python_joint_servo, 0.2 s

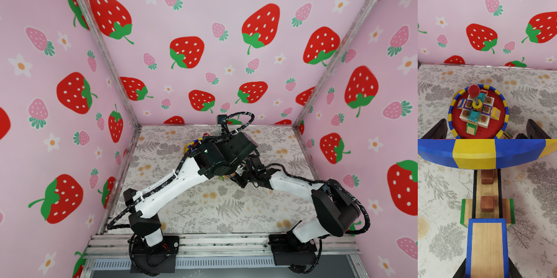R joints 33 89 46 -9 -13 -13, 298 -66 80, 38 51 -78, 78 -63 -3, 31. L joints -62 98 118 -68 -58 -42, 298 38 412, 91 7 -40, 7 -100 -1, 75. Camera -114 86 904, 63 -2 -78, -2 -100 2
right.servo_j([0.571, 1.555, 0.795, -0.156, -0.219, -0.233])
right.gripper.move(0.031)
left.servo_j([-1.082, 1.710, 2.056, -1.191, -1.006, -0.736])
left.gripper.move(0.075)

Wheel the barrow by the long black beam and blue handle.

right.servo_j([0.580, 1.549, 0.825, -0.112, -0.196, -0.240])
right.gripper.move(0.000)
left.servo_j([-1.089, 1.657, 1.973, -1.168, -1.030, -0.757])
left.gripper.move(0.076)
